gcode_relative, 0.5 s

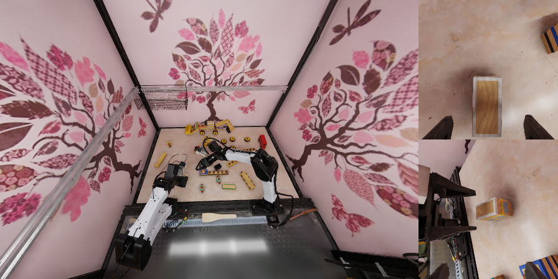R 240 133 113, -30 81 -50, 57 -26 -78, 68. L 181 252 75, 45 -17 -88, -35 -94 1, 63. Camera -140 80 871, 64 -3 -77, -4 -100 0

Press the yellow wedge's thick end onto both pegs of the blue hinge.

T1 G91 G1 X0.0 Y0.0 Z0.0 A0.0 B0.0 C0.0 S67.3
T2 G91 G1 X68.3 Y32.0 Z62.7 A0.7 B0.7 C-0.9 S63.3
